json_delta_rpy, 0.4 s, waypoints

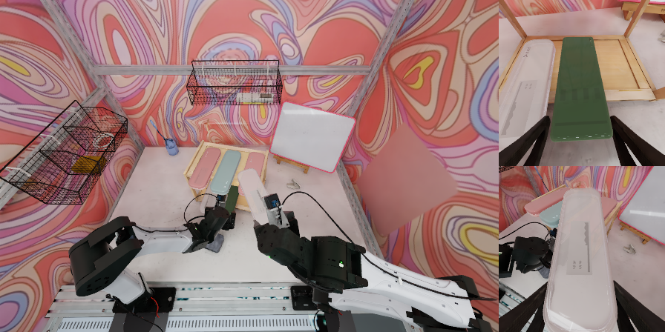R 172 -112 272, 76 30 -57, 37 -93 0, 69. L 312 49 43, 78 -20 -60, -25 -97 1, 82. Camera -50 -59 795, 63 0 -77, -1 -100 0

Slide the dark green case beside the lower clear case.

{"right": {"position": {"x": -45.9, "y": 35.6, "z": -25.7}, "rotation": {"roll": 5.5, "pitch": -5.3, "yaw": 1.6}, "grip": 0.31}, "left": {"position": {"x": -35.5, "y": 16.5, "z": 9.4}, "rotation": {"roll": 2.4, "pitch": 1.4, "yaw": -2.1}, "grip": 0.89}}
